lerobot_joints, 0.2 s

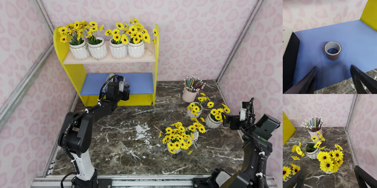R joints -43 56 38 -14 -40 -21, 295 -426 218, 91 4 -42, 3 -100 -2, 94. L joints -16 105 68 10 0 0, 520 165 166, 85 -23 -46, -26 -97 0, 66. Camera -113 44 881, 64 1 -77, 0 -100 -1
{"right_j1.pos": -43.1, "right_j2.pos": 56.2, "right_j3.pos": 37.9, "right_j4.pos": -13.9, "right_j5.pos": -39.9, "right_j6.pos": -21.3, "right_grip.pos": 100, "left_j1.pos": -15.6, "left_j2.pos": 105.3, "left_j3.pos": 67.9, "left_j4.pos": 10.4, "left_j5.pos": -0.4, "left_j6.pos": 0.4, "left_grip.pos": 70}

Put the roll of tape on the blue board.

{"right_j1.pos": -43.1, "right_j2.pos": 56.2, "right_j3.pos": 37.9, "right_j4.pos": -13.9, "right_j5.pos": -39.9, "right_j6.pos": -21.3, "right_grip.pos": 100, "left_j1.pos": -15.7, "left_j2.pos": 94.3, "left_j3.pos": 60.6, "left_j4.pos": 7.5, "left_j5.pos": -0.6, "left_j6.pos": 0.6, "left_grip.pos": 70}
